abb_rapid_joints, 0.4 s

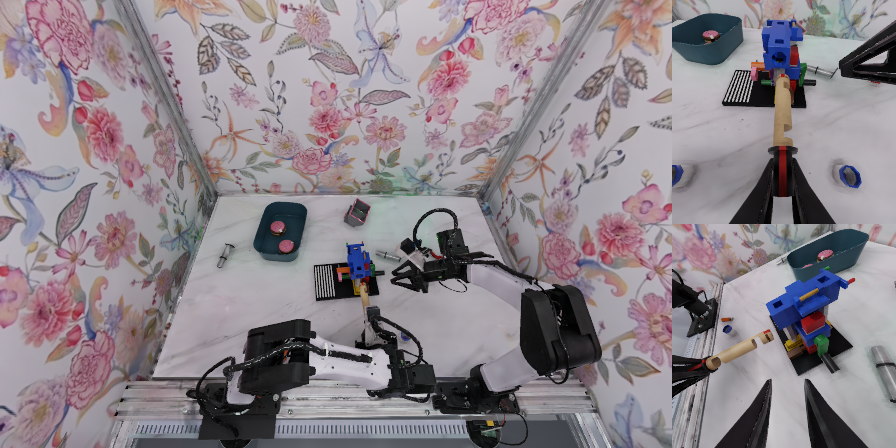R joints 10 90 50 -25 -54 -40, 291 -115 126, 11 84 -53, 91 -30 -28, 33. L joints -89 112 74 -55 -56 -98, 148 -31 102, 83 5 -55, 10 -99 6, 18. Camera -124 71 882, 63 -1 -77, 0 -100 1
T_ROB_R: MoveAbsJ [9.6,89.9,50.0,-24.7,-53.9,-40.4], vmax, fine, tool0;
T_ROB_R: g_MoveTo 32.9;
T_ROB_L: MoveAbsJ [-88.5,112.3,74.4,-55.0,-56.1,-98.0], vmax, fine, tool0;
T_ROB_L: g_MoveTo 17.9;

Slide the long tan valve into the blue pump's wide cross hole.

T_ROB_R: MoveAbsJ [11.4,93.1,51.3,-28.2,-58.6,-34.0], vmax, fine, tool0;
T_ROB_R: g_MoveTo 32.7;
T_ROB_L: MoveAbsJ [-88.7,111.2,74.5,-58.2,-59.5,-98.2], vmax, fine, tool0;
T_ROB_L: g_MoveTo 0.0;
